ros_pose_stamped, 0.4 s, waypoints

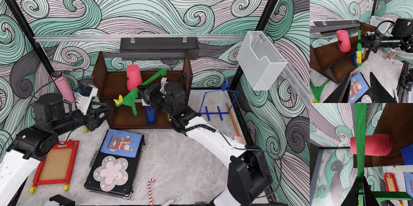R 399 6 361, 68 73 -9, -6 -7 -100, 10. L 278 123 382, 65 -69 -32, -70 -71 9, 42. Camera -127 -54 880, 65 0 -76, -1 -100 -1
right_pose: {position: {x: 0.3988, y: 0.0055, z: 0.3612}, orientation: {x: -0.687, y: 0.268, z: -0.250, w: 0.627}}
right_gripper: {position: 0.0101}
left_pose: {position: {x: 0.2781, y: 0.1227, z: 0.3820}, orientation: {x: 0.762, y: -0.283, z: 0.523, w: 0.256}}
left_gripper: {position: 0.0417}

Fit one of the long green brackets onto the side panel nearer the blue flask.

right_pose: {position: {x: 0.3972, y: 0.0044, z: 0.3600}, orientation: {x: -0.689, y: 0.265, z: -0.250, w: 0.627}}
right_gripper: {position: 0.0000}
left_pose: {position: {x: 0.2783, y: 0.1226, z: 0.3826}, orientation: {x: 0.762, y: -0.288, z: 0.521, w: 0.257}}
left_gripper: {position: 0.0406}
